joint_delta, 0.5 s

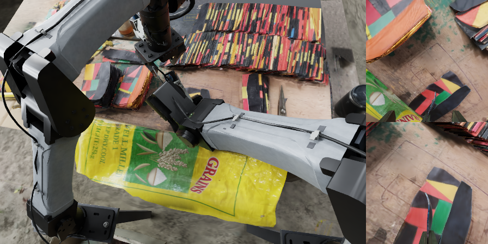R joints 57 119 78 -20 28 19, 330 52 60, 64 11 -76, 43 -88 23, 3. L joints -26 133 134 -91 -4 -71, 404 122 147, 3 5 -100, 70 -71 -2, 60. Camera 60 0 576, 40 11 -91, 12 -99 -7

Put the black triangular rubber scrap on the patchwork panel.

R529570607391610331497 L500500500500500500501
